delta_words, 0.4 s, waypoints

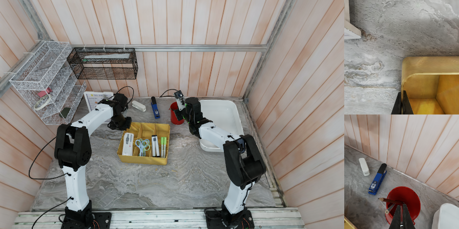R 35 676 627, -35 35 87, 88 -19 43, 4. L -266 804 559, 2 98 19, 100 -1 -8, 3. Camera 878, 0 77 64, 100 0 0

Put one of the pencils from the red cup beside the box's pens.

R right 19 up 116 near 30 tipnear 22 ccw 6 tipleft 2 close 4 L left 1 down 4 near 6 tipnear 1 cw 1 tipleft 1 close 3
